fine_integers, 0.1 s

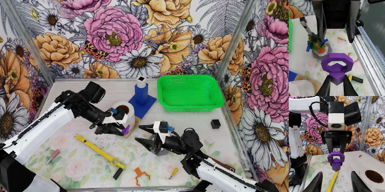R 185 -41 268, 27 95 14, 96 -27 3, 48. L 204 33 251, -20 -75 -63, -96 27 -2, 21. Camera -145 -50 876, 65 -1 -76, -2 -100 0
18462,-4131,26808,-12808,-9984,-15018,4843,20434,3306,25084,14055,-18854,6985,2125

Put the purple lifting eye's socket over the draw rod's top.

19505,-3051,27128,-13092,-9744,-15386,4968,20432,3307,25081,14055,-18853,6984,0
